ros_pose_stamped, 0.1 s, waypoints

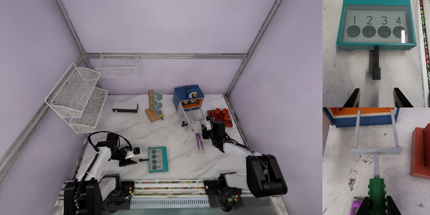R 344 -258 68, 74 13 -66, 16 -99 -1, 23. L 144 204 63, 4 -64 -76, -100 -7 0, 42. Camera -120 54 882, 63 -1 -78, -1 -100 1
right_pose: {position: {x: 0.3437, y: -0.2582, z: 0.0677}, orientation: {x: -0.908, y: -0.070, z: -0.411, w: 0.039}}
right_gripper: {position: 0.0230}
left_pose: {position: {x: 0.1437, y: 0.2036, z: 0.0635}, orientation: {x: 0.687, y: -0.640, z: 0.251, w: 0.235}}
left_gripper: {position: 0.0420}

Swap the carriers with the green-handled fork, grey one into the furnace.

right_pose: {position: {x: 0.3416, y: -0.2758, z: 0.0530}, orientation: {x: -0.912, y: -0.092, z: -0.397, w: 0.045}}
right_gripper: {position: 0.0075}
left_pose: {position: {x: 0.1430, y: 0.2039, z: 0.0637}, orientation: {x: 0.692, y: -0.636, z: 0.248, w: 0.235}}
